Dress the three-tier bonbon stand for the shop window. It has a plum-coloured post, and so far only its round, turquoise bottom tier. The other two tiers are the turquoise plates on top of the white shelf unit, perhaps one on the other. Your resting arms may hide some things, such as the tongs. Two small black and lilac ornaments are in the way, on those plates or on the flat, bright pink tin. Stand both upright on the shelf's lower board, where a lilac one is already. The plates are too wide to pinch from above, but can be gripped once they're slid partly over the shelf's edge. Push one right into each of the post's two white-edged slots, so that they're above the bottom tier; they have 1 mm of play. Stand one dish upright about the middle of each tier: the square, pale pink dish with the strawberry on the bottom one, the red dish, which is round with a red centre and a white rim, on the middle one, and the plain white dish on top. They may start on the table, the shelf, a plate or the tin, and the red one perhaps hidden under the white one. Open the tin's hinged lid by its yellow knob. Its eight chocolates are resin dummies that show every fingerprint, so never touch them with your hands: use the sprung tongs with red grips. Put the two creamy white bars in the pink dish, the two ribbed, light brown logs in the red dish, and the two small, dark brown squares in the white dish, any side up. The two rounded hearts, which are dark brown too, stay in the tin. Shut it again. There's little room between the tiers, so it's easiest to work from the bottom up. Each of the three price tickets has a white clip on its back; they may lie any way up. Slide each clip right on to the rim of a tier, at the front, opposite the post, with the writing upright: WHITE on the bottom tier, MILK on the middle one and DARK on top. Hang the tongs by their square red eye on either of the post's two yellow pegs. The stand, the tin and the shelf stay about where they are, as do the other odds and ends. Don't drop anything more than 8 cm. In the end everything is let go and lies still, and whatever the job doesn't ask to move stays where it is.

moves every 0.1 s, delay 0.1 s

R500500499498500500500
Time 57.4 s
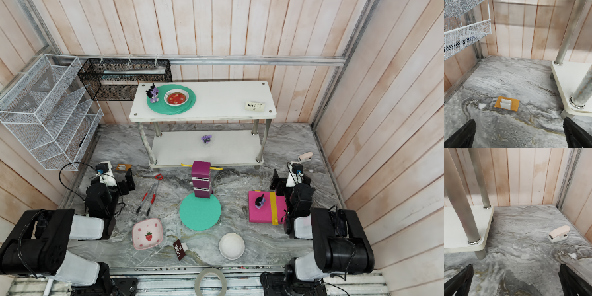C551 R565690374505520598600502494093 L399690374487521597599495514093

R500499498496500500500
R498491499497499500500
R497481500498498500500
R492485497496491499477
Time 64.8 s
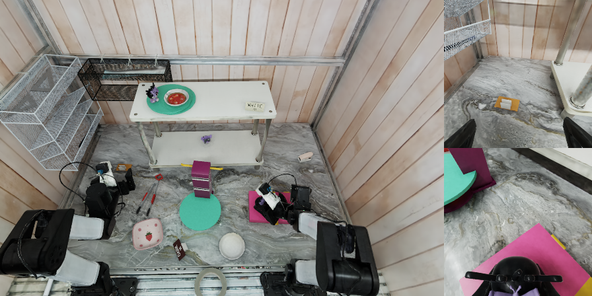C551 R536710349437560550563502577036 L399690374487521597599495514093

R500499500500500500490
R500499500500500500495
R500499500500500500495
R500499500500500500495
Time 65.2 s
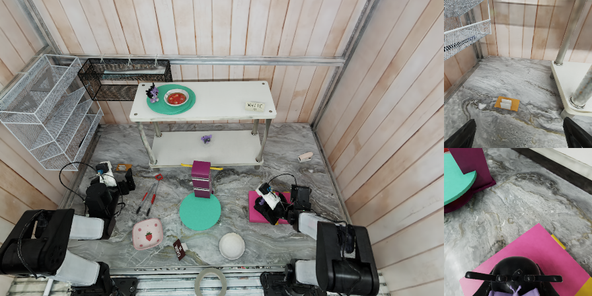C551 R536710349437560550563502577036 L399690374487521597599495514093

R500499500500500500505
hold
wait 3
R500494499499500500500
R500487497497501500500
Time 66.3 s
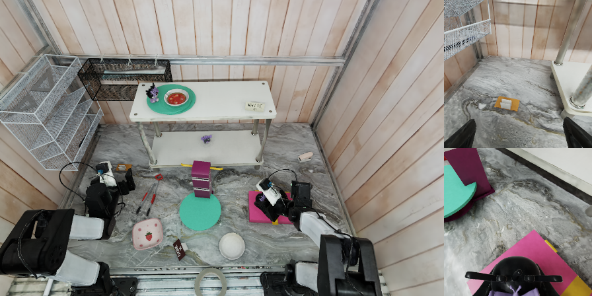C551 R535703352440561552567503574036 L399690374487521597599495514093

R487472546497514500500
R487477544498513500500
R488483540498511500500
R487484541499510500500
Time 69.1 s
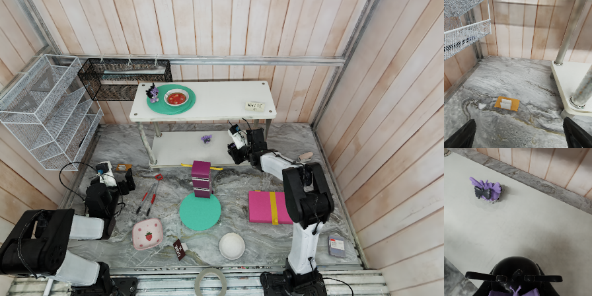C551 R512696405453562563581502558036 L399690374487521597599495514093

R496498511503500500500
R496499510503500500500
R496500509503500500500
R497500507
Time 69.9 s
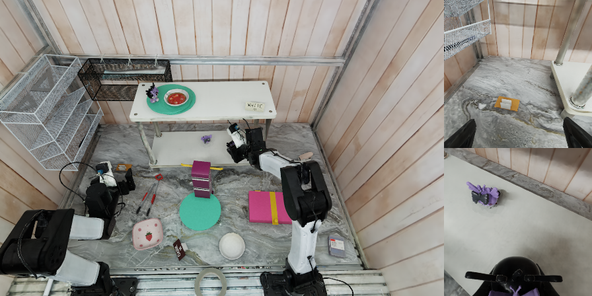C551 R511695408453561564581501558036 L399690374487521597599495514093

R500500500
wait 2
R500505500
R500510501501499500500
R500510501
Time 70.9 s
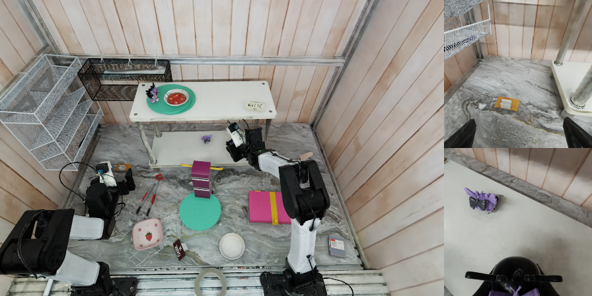C551 R510696410453558567581499558036 L399690374487521597599495514093

R502521492496499499500
R502520492496499499500
R502516493497500499500
R502513493
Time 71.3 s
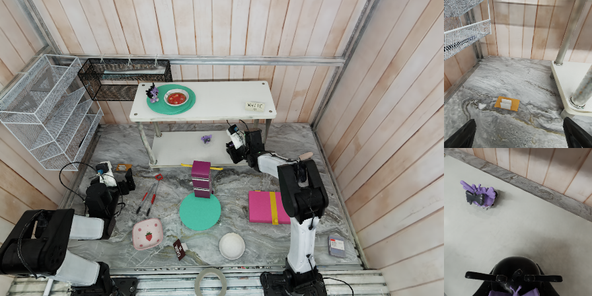C551 R511699410453559566581500558036 L399690374487521597599495514093

R502511493
R502511493
R502511493497499500500
R502510494
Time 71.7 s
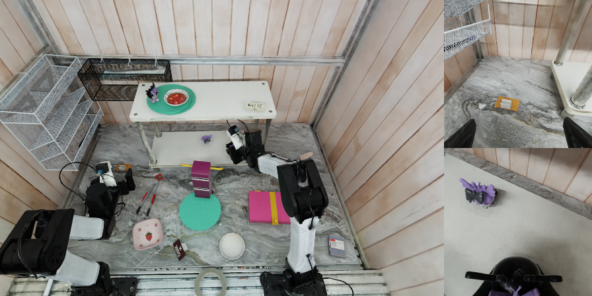C551 R511700409453559565581500558036 L399690374487521597599495514093

R501505497
R500503498
R500502499
R500502499
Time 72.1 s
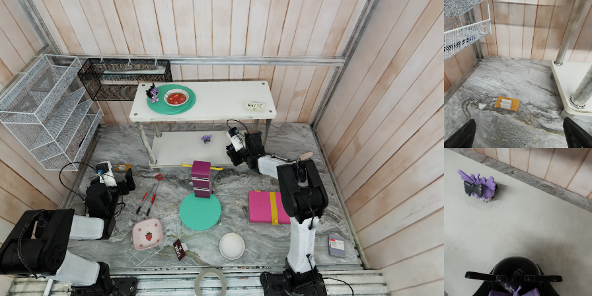C551 R511701408453560565581501558036 L399690374487521597599495514093

hold
hold
R500500500500500500509
hold
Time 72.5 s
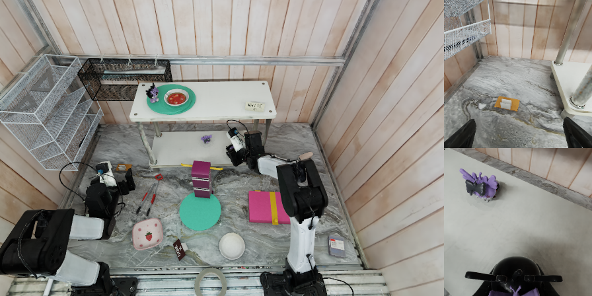C551 R510701408452560564581501559036 L399690374487521597599495514093

R500500500500500499514
hold
R501500500500500499496
R501500500500501500490
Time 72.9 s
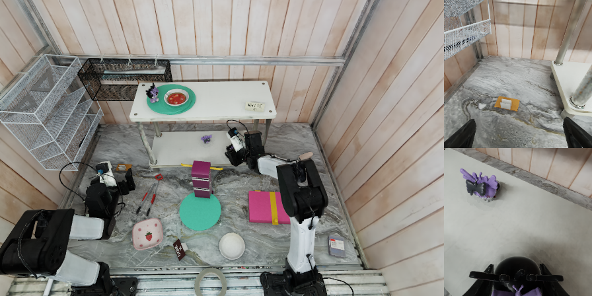C551 R510701408452560564581501559045 L399690374487521597599495514093

hold
hold
R501500500500501500518
R501500500500501500518
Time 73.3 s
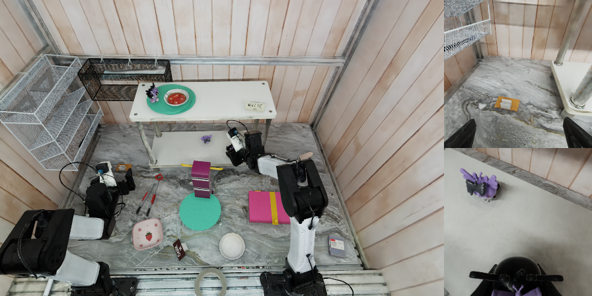C551 R510702408452560564581501559047 L399690374487521597599495514093

R501500500500501500510
hold
R501498501
R501498501
R501498501
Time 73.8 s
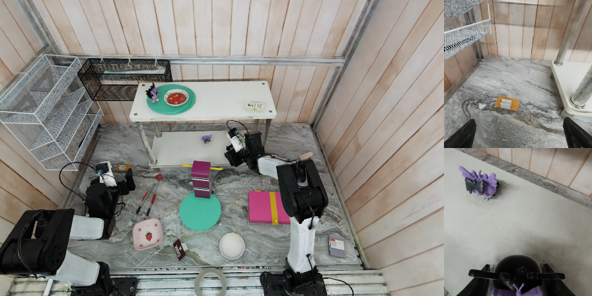C551 R511702407453560564581501559057 L399690374487521597599495514093

R500498501
R500498501
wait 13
R505493492499499500500
R510488484
R515480476499500499525
R519473472500501500525
R516468473502504500513
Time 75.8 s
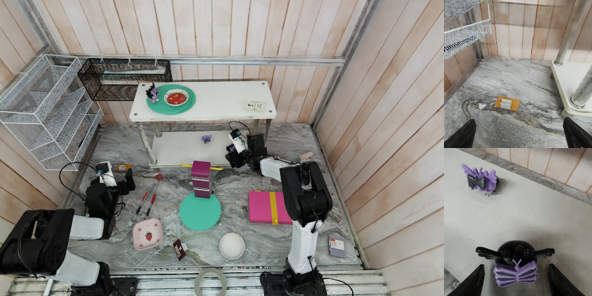C551 R514698403454560565582501557081 L399690374487521597599495514093

R512471473503507499500
R513474469502511499500
R515474466501514499500
R517470463500515499500
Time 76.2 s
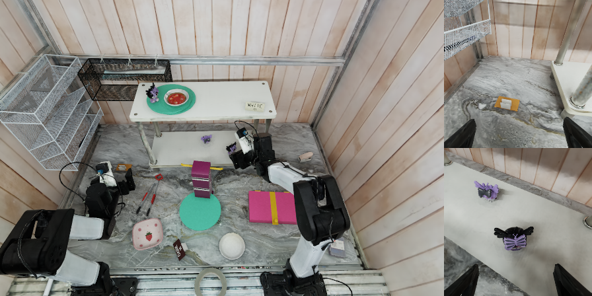C551 R519687395460557572587498550081 L399690374487521597599495514093

R521467464499516500500
R524466468497517499500
R525469470494518498500
R522467474492520497500
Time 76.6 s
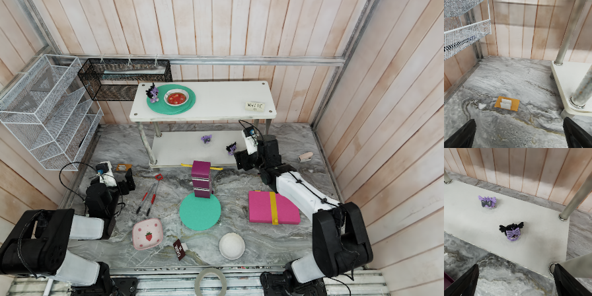C551 R524673386470553579593498536081 L399690374487521597599495514093

R520458479491521497500
R517444486494522498500
R518439488495522498500
R516441491497521498500
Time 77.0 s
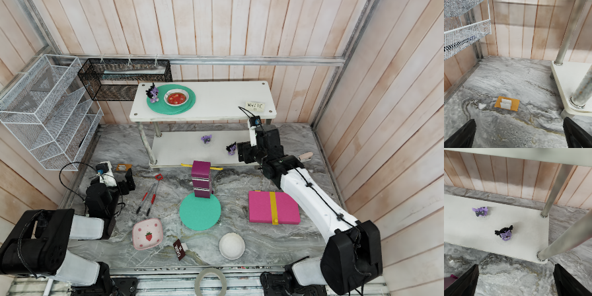C551 R526653384485554582598499519081 L399690374487521597599495514093

R513447494497520498500
R511459501496520497500
R510470507494519496500
R508480514494519496500
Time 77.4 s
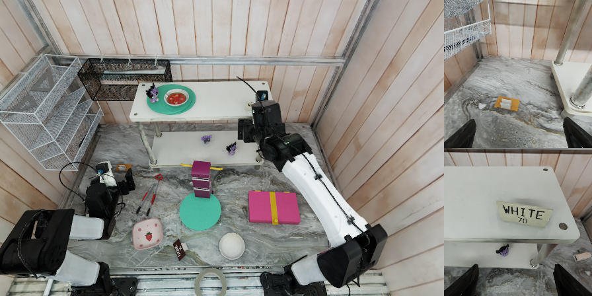C551 R527631386498550586600501502081 L399690374487521597599495514093

R507484518496518496500
R505494514496513496500
R505502508496509496500
R505506503496506497500
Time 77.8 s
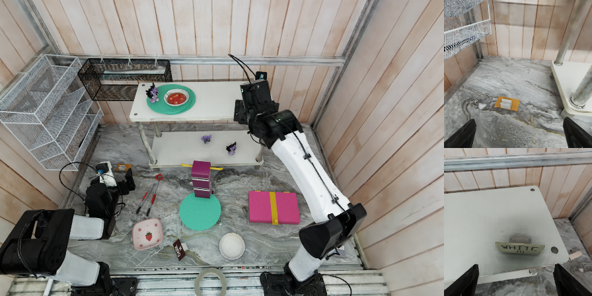C551 R527625393509551586599501489081 L399690374487521597599495514093

R503503502498504497500
R501500504499503498500
R499500505499503498500
R500501504499503498500
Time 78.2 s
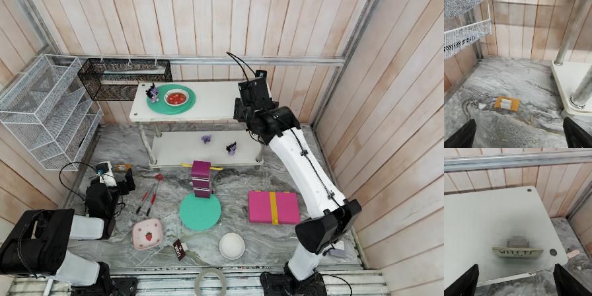C551 R527624395511550586599501487081 L399690374487521597599495514093

R500504501498502497500
R501506499497502497500
R501505499497501497500
R501504499498501497500
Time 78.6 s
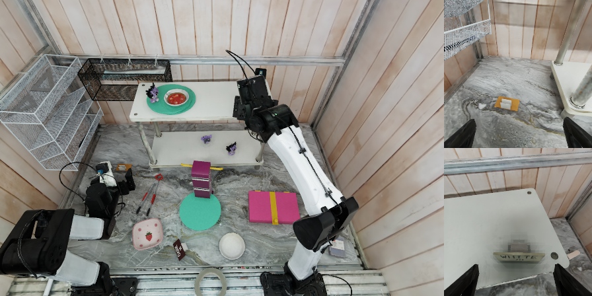C551 R527624395512550586599501486081 L399690374487521597599495514093

R501505498498501497500
R500504499498501497500
R500504499
R500502500
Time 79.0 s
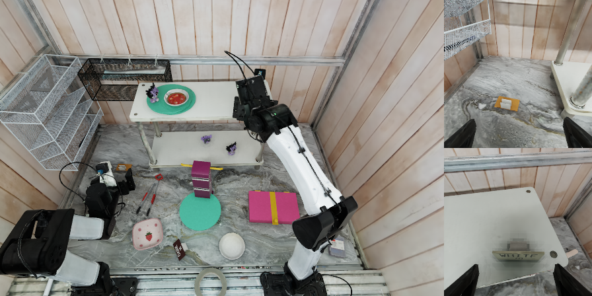C551 R527625395514551585599499485081 L399690374487521597599495514093

hold
hold
hold
hold
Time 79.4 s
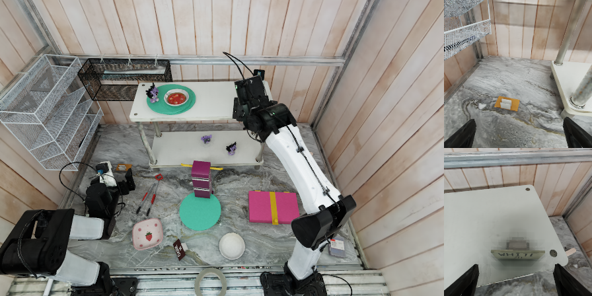C551 R527625395514552584599498484081 L399690374487521597599495514093

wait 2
R500503503501500501500
R501506506502501501500
R501509511
R502511513
R503508514
